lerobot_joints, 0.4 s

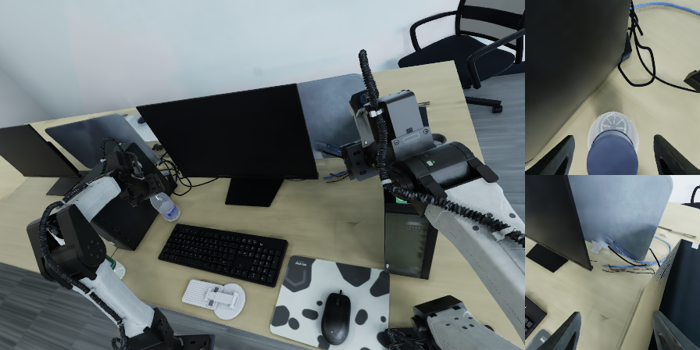R joints 14 53 63 -41 0 0, 290 -239 307, 83 20 -51, 24 -97 0, 66. L joints 16 105 84 -31 -6 -7, 464 461 148, 56 27 -78, 42 -91 -1, 71. Camera -148 -180 710, 70 26 -67, 5 -95 -32
{"right_j1.pos": 13.9, "right_j2.pos": 52.9, "right_j3.pos": 63.5, "right_j4.pos": -41.4, "right_j5.pos": 0.2, "right_j6.pos": -0.3, "right_grip.pos": 71, "left_j1.pos": 15.8, "left_j2.pos": 104.9, "left_j3.pos": 84.4, "left_j4.pos": -31.3, "left_j5.pos": -6.1, "left_j6.pos": -6.5, "left_grip.pos": 76}

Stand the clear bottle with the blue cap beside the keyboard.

{"right_j1.pos": 13.9, "right_j2.pos": 52.9, "right_j3.pos": 63.5, "right_j4.pos": -41.4, "right_j5.pos": 0.2, "right_j6.pos": -0.3, "right_grip.pos": 71, "left_j1.pos": 16.1, "left_j2.pos": 104.5, "left_j3.pos": 85.6, "left_j4.pos": -32.7, "left_j5.pos": -5.1, "left_j6.pos": -6.5, "left_grip.pos": 77}
